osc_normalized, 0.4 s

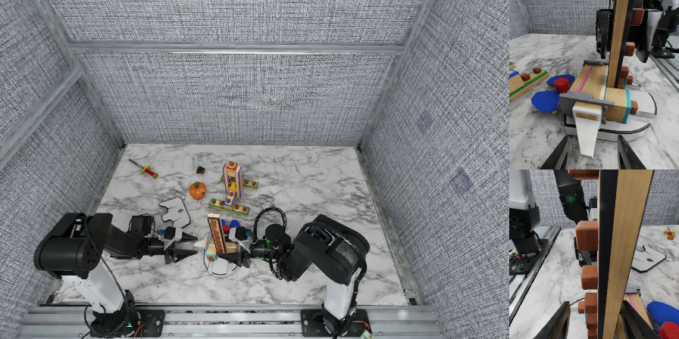R 193 34 100, 10 99 -12, 100 -10 -1, 49. L 220 139 47, 11 -97 -20, -99 -11 0, 44. Camera -128 -60 869, 64 -1 -77, 0 -100 1

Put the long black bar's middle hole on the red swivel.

[-0.004, -0.002, -0.003, 0.000, 0.000, 0.000, -0.05, 0.000, 0.000, 0.000, 0.000, 0.000, 0.000, 0.04]
